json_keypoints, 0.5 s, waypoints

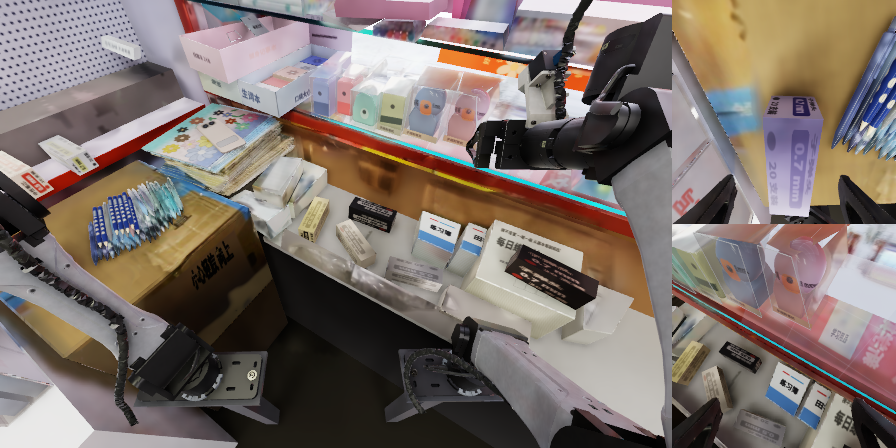R 272 -274 375, 82 0 -57, 0 -100 0, 93. L 186 561 221, -4 3 -100, 73 -69 -5, 73. Camera -104 5 624, 65 -2 -76, -2 -100 1
{"right": {"points": [173.8, -274.4, 444.0, 272.1, -217.8, 375.3, 272.1, -331.0, 375.3]}, "left": {"points": [190.1, 557.1, 341.2, 219.5, 528.9, 219.1, 152.1, 592.7, 223.5]}}

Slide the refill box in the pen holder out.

{"right": {"points": [173.8, -274.4, 444.1, 272.2, -217.8, 375.5, 272.2, -331.0, 375.4]}, "left": {"points": [185.8, 549.4, 336.5, 207.0, 511.2, 215.3, 139.5, 576.3, 219.3]}}
